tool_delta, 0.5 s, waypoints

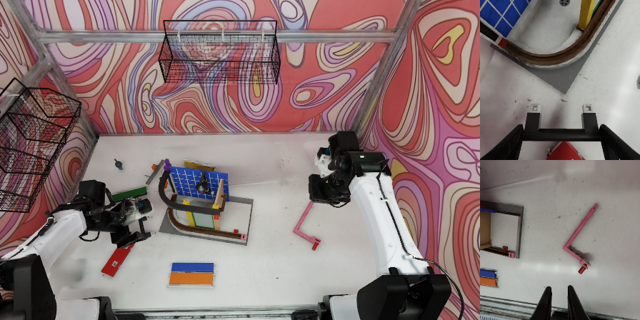R 211 652 403, -18 94 28, 98 19 0, 13. L -315 791 382, 46 84 30, 40 11 -91, 75. Camera 872, 0 77 64, 100 0 0

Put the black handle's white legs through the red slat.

R500500500500500500501 L472515467504436546459
